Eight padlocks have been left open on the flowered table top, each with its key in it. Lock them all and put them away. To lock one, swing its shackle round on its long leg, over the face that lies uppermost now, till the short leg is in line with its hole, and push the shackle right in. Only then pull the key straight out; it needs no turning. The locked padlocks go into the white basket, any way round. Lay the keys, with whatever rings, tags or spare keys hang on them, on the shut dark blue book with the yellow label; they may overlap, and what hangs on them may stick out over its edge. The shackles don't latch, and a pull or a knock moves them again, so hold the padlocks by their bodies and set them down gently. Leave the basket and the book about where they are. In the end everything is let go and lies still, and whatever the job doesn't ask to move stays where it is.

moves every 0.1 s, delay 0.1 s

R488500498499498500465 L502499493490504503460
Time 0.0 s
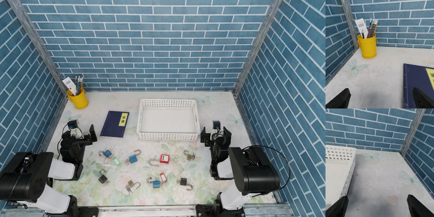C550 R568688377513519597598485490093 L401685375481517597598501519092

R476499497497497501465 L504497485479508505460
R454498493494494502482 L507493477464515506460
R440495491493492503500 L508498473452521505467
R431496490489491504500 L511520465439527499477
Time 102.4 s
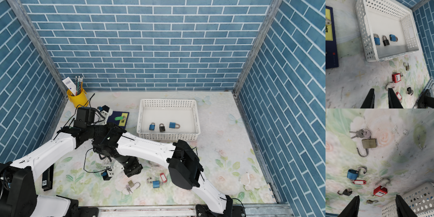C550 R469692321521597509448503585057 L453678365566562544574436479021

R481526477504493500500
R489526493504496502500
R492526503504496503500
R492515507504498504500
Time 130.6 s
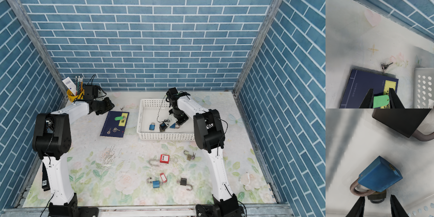C550 R526712404511597521444489582042 L427698419529574561586452516023

R518505510504507494500 L504528476487499501500
R518505510504507494500 L502527477487499501500
R516504509504506495500 L500523480489499501500
R514502507503506496500 L498516486492500501500
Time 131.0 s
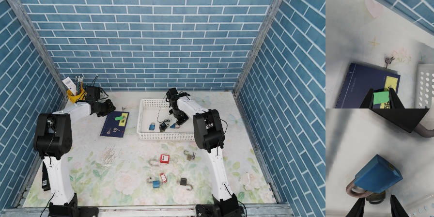C550 R527713406513597522444489582042 L429701416529577556586453520023

R509500505502504498500 L498508492496500500500
R504499502501503499500 L499502497
hold
L499498501
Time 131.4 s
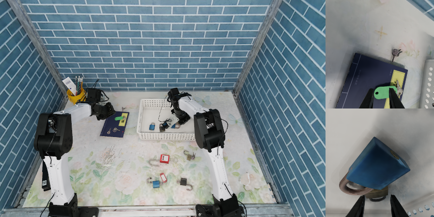C550 R531714407517596524448488584042 L429705413528581552586455523023

R498499500 L500497502
R498499500 L500497502
R498499500 L500497502
R498499500 L500497502
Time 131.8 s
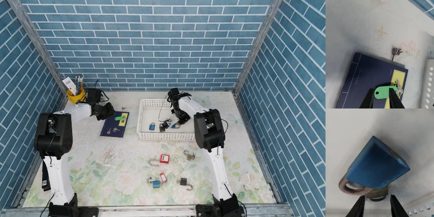C550 R531714407517596524448488585042 L429705412528581552586455523023

R498499500 L500497502
R498499501 L501497502
R498499501 L501497502
R499499501 L501497502
L500497502
L500497502
L500497502
L500497502
L500497501
L501497501
L501498501
L501498501
L500498501
L500498501
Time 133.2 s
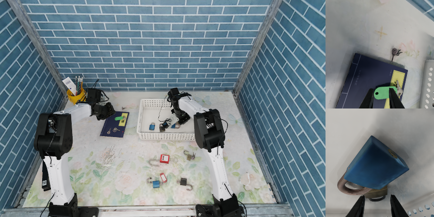C550 R531714407517596524448488585042 L429705413528581552586455523023

hold
L505496509502511506500
L510493517503521511500
L516494526506536519500
L519504524505548525500
L523519517504556529500
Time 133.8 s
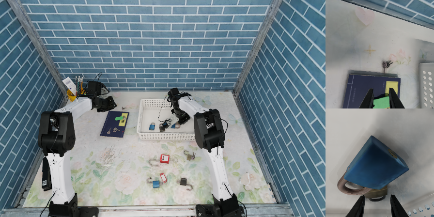C550 R531714407517596524448488585042 L431697425530578555594468495023

L523529512503561530500
L520533505501555526500
L518534502500548522500
L512530490496532514500
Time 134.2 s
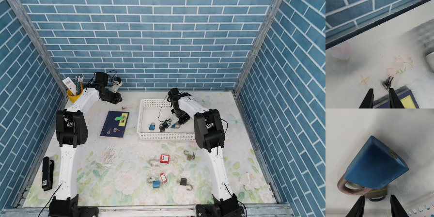C550 R531714407517596524448488585042 L437700436534582547583497445023

L508525483493519508500
L504522477490510504500
L503515484493505501500
L504512489495503500500
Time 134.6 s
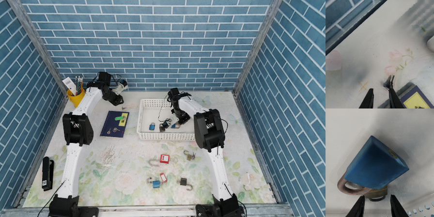C550 R531714407517596524448488585042 L438703434534585540574502433023

L504512491495502499500
L504509493496501499500
L503506495497501499500
L502505497
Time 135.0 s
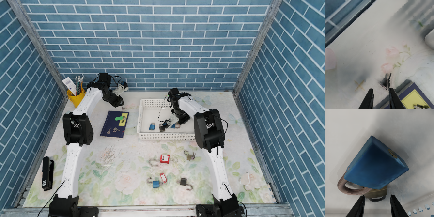C550 R531714407517596524448488585042 L439705432535586537573500432023

L501505498
L500505499
L500503501
hold
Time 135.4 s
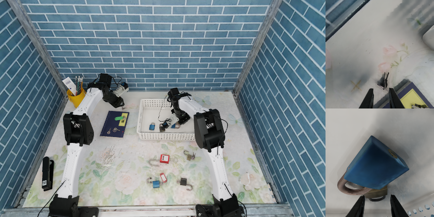C550 R531714407517596524448488585042 L439705432536586536573498431023

hold
hold
L500497501
L500496501
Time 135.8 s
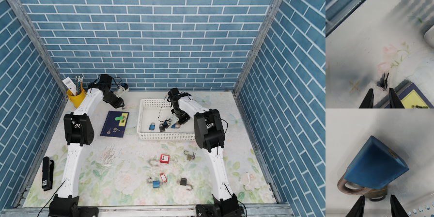C550 R531714407517596524448488585042 L439707432536587535573498431023

L500496501
L500496501
L501498504503500500506
L502500507506500499506
L502506505505500499500
L501505502504500500500
L501490506506500499500
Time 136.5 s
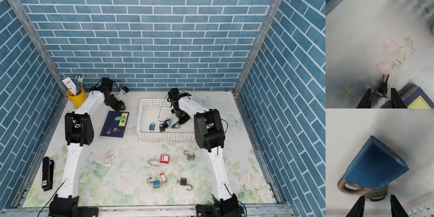C550 R531714407517596524448488585042 L439715430536588533573496431029

L501486507506500499500
L501488504504499500500
L500489501503499500500
L500492500502499500500
